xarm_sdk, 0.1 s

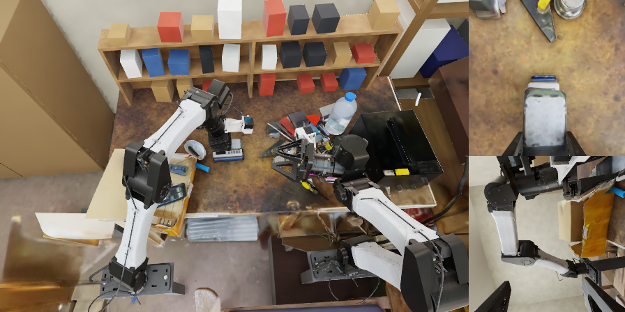R 251 -112 250, 25 97 -5, -10 -3 -99, 74. L 400 15 102, -1 -33 -95, -100 0 1, 43. Camera -86 19 914, 47 -3 -88, -7 -100 -1
right.set_servo_cartesian([250.8, -111.9, 249.8, -93.1, 5.4, -14.9])
right.set_gripper_position(666)
left.set_servo_cartesian([399.9, 15.2, 101.7, 179.4, -19.0, -89.8])
left.set_gripper_position(385)

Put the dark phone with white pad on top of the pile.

right.set_servo_cartesian([250.8, -111.9, 249.7, -93.1, 5.3, -14.9])
right.set_gripper_position(665)
left.set_servo_cartesian([400.5, 15.6, 85.6, 179.5, -19.1, -89.9])
left.set_gripper_position(288)
